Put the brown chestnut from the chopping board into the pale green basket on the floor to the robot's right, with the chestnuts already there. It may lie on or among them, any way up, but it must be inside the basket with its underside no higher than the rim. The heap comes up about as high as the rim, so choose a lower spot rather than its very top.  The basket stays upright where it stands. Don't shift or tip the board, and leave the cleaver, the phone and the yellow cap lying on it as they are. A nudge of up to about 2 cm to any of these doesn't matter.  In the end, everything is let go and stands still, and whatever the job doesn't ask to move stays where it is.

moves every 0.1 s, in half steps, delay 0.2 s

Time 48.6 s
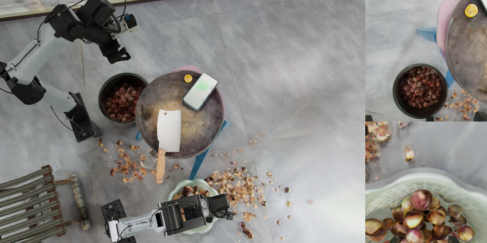C573 R534841251522597491474497404043 L454725386542589517543497410092

R498480508
R501482509
R501482509
R504482509
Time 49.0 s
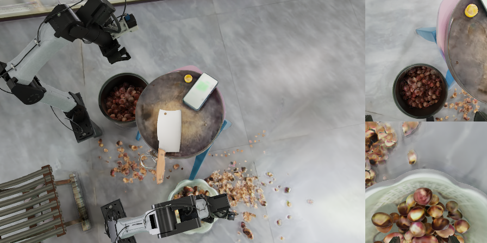C573 R534836251523597491474497404043 L454725386542589517543497410092

R504486507
R502494503
hold
hold
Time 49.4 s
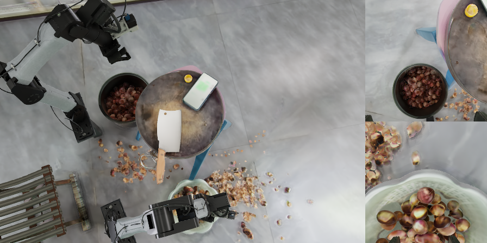C573 R535834252524597492475498403043 L454725386542589517543497410092

hold
hold
hold
hold
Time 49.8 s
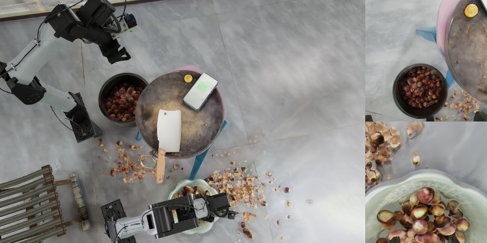C573 R535834252524597492475498403043 L454725386542589517543497410092

hold
hold
hold
hold
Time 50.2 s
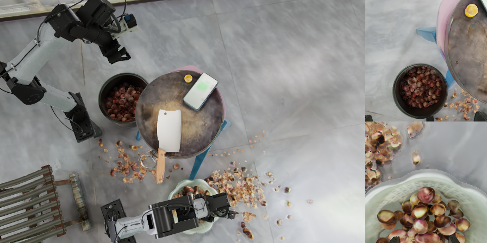C573 R535834252524597492475498403043 L454725386542589517543497410092

hold
hold
hold
hold
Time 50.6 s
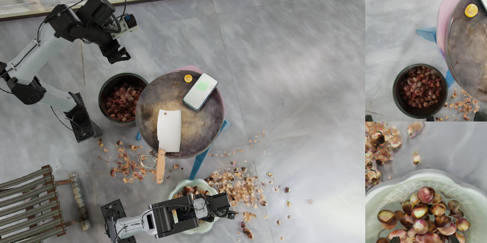C573 R535834252524597492475498403043 L454725386542589517543497410092

done
